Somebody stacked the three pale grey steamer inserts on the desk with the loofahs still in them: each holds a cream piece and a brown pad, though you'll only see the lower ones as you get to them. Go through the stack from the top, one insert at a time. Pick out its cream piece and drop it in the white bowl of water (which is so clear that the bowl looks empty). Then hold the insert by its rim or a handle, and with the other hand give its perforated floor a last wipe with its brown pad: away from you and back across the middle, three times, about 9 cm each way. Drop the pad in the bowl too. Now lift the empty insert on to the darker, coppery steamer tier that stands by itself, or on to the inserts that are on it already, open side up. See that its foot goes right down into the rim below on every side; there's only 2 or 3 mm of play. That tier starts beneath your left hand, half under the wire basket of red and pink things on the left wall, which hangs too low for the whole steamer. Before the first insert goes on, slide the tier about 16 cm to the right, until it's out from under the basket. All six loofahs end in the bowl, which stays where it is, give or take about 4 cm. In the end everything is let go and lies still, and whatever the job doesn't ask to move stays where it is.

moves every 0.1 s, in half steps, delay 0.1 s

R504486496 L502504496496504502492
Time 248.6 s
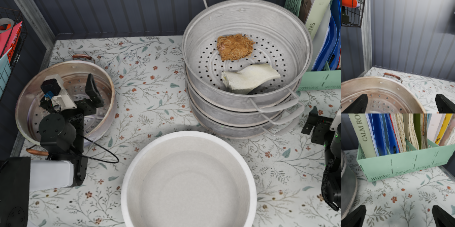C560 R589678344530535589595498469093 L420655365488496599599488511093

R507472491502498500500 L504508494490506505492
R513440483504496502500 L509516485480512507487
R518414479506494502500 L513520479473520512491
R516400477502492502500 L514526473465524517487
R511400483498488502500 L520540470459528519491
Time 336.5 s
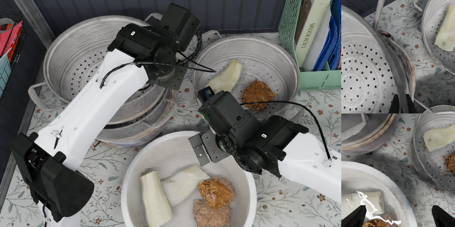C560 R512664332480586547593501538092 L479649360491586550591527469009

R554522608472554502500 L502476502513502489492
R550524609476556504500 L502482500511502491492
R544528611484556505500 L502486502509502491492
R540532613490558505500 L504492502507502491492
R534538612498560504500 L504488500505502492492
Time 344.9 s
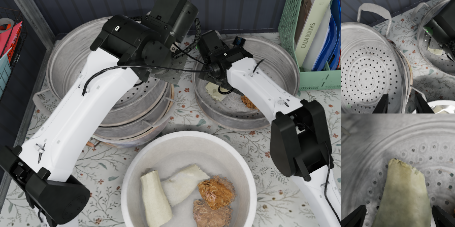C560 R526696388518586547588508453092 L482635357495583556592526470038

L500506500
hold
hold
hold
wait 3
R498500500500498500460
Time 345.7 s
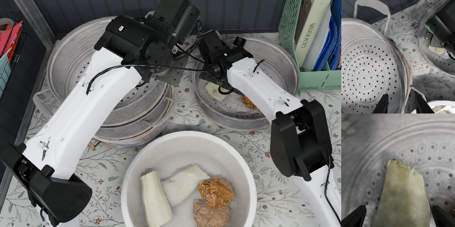C560 R526696388518586547588508453092 L482636357495583555592525470038

R498498500500498500460
R498498500500498500460
R498498500500500500460
R498498500500500500460
R498498500500500500460
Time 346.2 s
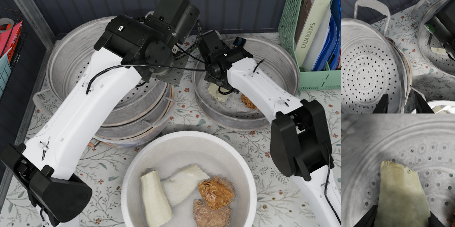C560 R526696388518586547588508453057 L482636357495583555592525470038

R498498500500500500460
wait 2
R506480500
R512462499
R520432493500490504490
R525404488501482508490
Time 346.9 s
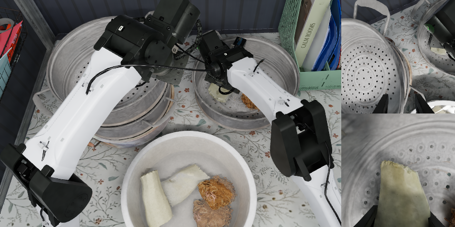C560 R527696387519587546588506453057 L482636356495583555592525470038

R523370460501472516490
R512338441504464522490
R490332415508460525490
R471342402510458527490
R461372382506460526490
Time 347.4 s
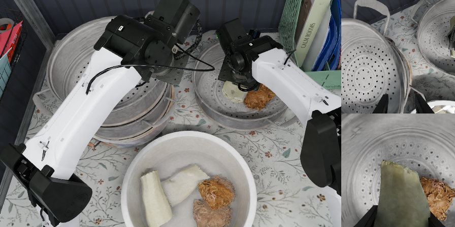C560 R533676373505590544594511467057 L482636356495583555592525470038

R450396369504460524490
R440414358502462522490
R439422350502466522490
R437434348503472520490
R439446344505478520490
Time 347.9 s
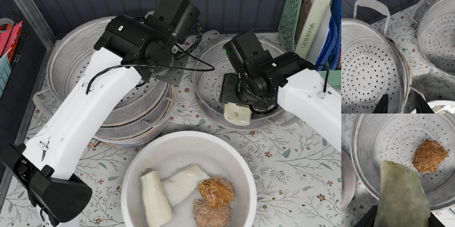C560 R524662345487590541597520488057 L482636356495583555592525470038

R431470347505486516490
R423486353505494512490
R414498370508502503490
R411504380508508495490
R414508388509512489490
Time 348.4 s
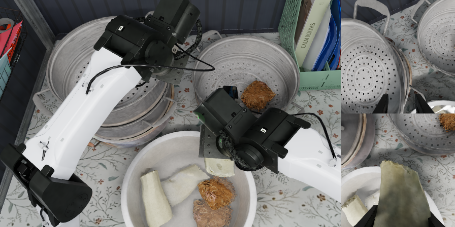C560 R506661314481590539598521500057 L482636356495583555592525470038

R418514394507516481490
R431520411507518479490
R444518422507518479490
R474510446507518483490
R489502465507516487490
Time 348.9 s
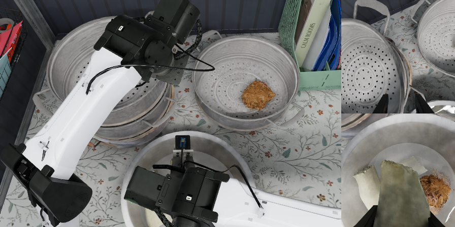C560 R487668293493591541600508500057 L482636356495583555592525470038

R505494486506512494536
R512490497504510496536
R514488503504508498529
R510488501504504500500
R508490501
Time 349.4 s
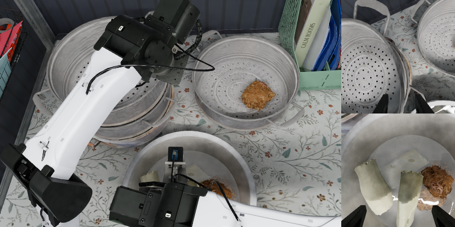C560 R487668291497590543600506495092 L482636356495583555592525470038

R508490501
R508490501
R506492502
R504492500
R502492500
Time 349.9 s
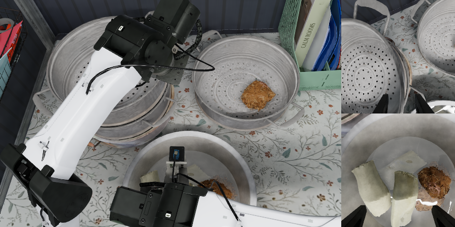C560 R488668291498590544600505495092 L482636356495583555592525470038

R502492500
R502492500
R502494500
R502496498
R500500498
R500502500
